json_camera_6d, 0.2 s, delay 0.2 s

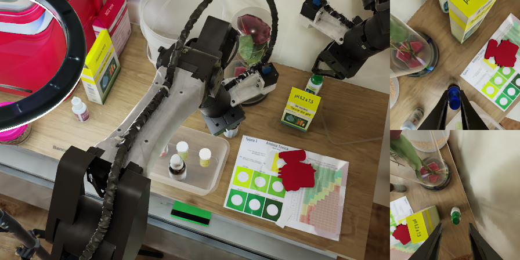R 246 -129 817, -33 18 93, 63 -69 36, 46. L 70 -23 815, 39 28 88, 39 81 -43, 22. Camera 777, 0 -46 -89
{"right": {"position": [0.246, -0.129, 0.817], "rotation": [-0.701, -0.705, -0.110, 0.634, -0.687, 0.356], "gripper": 0.046}, "left": {"position": [0.070, -0.023, 0.815], "rotation": [0.833, -0.512, -0.209, 0.392, 0.813, -0.431], "gripper": 0.022}}

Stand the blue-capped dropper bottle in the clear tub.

{"right": {"position": [0.246, -0.129, 0.818], "rotation": [-0.701, -0.705, -0.110, 0.634, -0.686, 0.356], "gripper": 0.046}, "left": {"position": [0.065, -0.055, 0.761], "rotation": [0.789, -0.577, -0.212, 0.492, 0.800, -0.344], "gripper": 0.012}}
